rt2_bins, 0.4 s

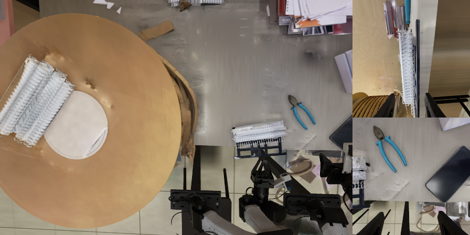R 229 -238 122, 47 -1 -88, 5 -100 4, 75. L 176 -37 14, 100 -6 -6, -5 2 -100, 42. Camera 451 210 917, -11 10 -99, -1 -99 -10

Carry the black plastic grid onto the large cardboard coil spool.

0 128 125 128 128 128 129 50 129 127 128 128 128 129 142
